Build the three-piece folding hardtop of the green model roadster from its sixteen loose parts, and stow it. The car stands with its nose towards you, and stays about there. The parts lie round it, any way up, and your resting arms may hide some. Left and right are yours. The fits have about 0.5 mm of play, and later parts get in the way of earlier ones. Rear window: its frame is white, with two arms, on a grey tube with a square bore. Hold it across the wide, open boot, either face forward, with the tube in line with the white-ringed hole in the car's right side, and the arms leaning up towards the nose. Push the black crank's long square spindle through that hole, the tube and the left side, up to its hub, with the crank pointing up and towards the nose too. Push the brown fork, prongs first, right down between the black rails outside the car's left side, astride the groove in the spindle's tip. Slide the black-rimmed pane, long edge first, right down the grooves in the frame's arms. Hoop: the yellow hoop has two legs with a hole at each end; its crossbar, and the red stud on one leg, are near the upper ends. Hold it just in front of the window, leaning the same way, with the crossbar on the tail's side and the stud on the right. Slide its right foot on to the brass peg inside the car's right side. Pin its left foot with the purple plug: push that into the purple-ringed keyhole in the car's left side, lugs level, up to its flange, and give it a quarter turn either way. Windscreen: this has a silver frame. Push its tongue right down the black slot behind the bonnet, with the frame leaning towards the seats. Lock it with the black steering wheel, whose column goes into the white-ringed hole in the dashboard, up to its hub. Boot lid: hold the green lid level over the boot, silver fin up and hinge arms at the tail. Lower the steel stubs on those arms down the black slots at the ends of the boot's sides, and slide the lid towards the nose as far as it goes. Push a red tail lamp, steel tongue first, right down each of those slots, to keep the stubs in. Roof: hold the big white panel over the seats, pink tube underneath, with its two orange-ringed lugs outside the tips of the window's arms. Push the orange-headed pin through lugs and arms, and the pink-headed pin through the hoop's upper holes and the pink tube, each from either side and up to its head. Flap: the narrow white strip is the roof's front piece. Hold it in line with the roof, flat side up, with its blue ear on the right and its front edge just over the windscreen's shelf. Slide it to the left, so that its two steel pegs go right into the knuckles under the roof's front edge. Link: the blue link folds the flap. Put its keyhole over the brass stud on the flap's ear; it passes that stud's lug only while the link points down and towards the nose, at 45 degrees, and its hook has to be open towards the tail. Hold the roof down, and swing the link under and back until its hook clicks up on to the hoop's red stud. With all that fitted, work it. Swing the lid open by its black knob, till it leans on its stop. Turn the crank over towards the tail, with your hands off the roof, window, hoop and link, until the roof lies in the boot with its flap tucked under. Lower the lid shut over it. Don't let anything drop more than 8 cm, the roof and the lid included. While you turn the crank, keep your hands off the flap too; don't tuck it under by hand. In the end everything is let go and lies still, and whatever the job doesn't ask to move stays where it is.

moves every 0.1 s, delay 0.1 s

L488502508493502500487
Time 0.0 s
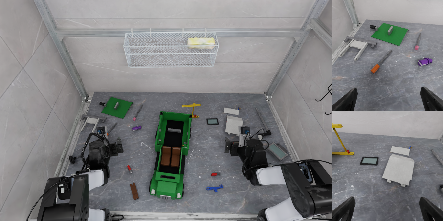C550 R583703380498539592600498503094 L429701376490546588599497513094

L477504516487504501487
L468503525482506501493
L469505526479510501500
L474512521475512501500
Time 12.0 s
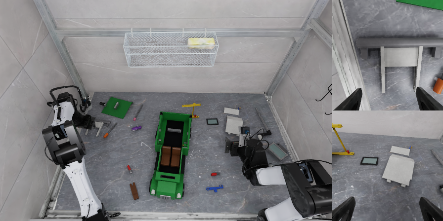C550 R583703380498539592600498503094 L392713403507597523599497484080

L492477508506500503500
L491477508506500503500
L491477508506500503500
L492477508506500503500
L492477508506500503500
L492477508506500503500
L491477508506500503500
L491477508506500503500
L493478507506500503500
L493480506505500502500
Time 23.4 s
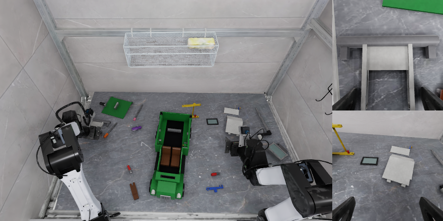C550 R583703380498539592600498503094 L398722401508585552599500484074

L500500500500500500460
L500499500500500500460
L500499500500500500460
L500500500500500500460
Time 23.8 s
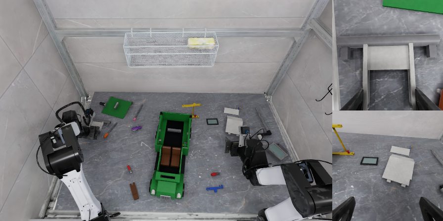C550 R583703380498539592600498503094 L398722401508585552599500484070

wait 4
R490490498497496506494 L500488500
R480480496494492512494 L500477499
R474469495492490518500 L500466499
R470464495491489521500 L500457499
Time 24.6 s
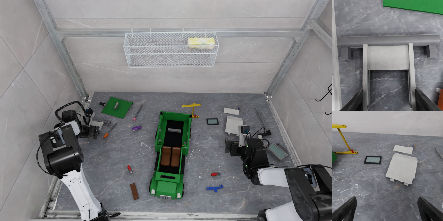C550 R580697380491540591600505508089 L398721401509586550599499485070

R472477492488489520500 L513453495501502496490
R474489488485489517500 L526453490500504492490
R476493487485490516500 L539457486499505487490
R482494490489493512500 L536468489499505488490
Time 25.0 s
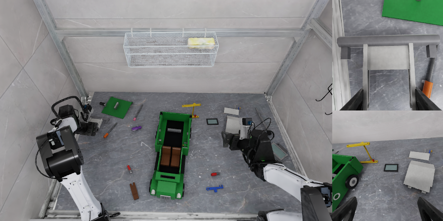C550 R572690379474545586596524517089 L401712399513587549598495483070

R483487492491493512500 L539469488499505486490
R482483493492493513500 L541467487499505484490
R480476493492492514500 L546461485500505482490
R484479494495494511500 L538463489502505486490
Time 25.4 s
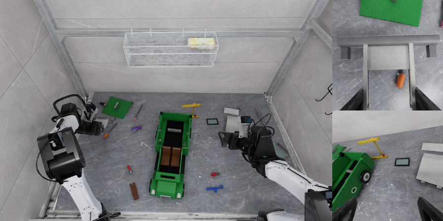C550 R567687377463548580591536520089 L411708395525586544596482481070

R483479493495493511500 L539462489501505485490
R481480492493492512500 L541464486500505484490
R478475492493491514500 L547463483499505481490
R483477494495493511500 L539466487500505485490
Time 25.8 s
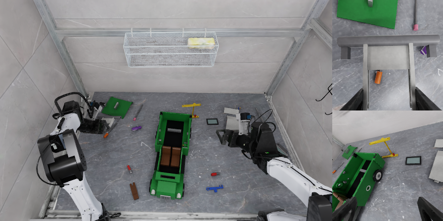C550 R562682376454548575585546524089 L421702393537584541593470478070

R483479493495493512500 L540464486500505484490
R482479491494493513500 L541465484499505483490
R479474492493492514500 L547462482499505481490
R483476494495493511500 L538464485500504484490
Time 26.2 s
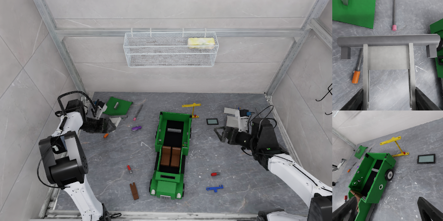C550 R558677375444546569578557525089 L431697390548580536588458476070

R482476493495493511500 L539463484500505484490
R480478491494492512500 L541464482499505482490
R477477490492491514500 L547462480498505481490
R481480492494492511500 L539465483500505484490
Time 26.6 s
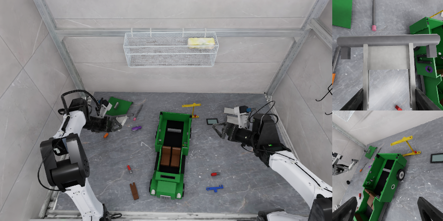C550 R553671374436542564570566527089 L441691387559574533581447474070

R481480493494492512500 L539464482499505483490
R480481492493491512500 L540465480498504481490
R477477492492490514500 L546464477497505480490
R481480493494492511500 L538468480498505483490
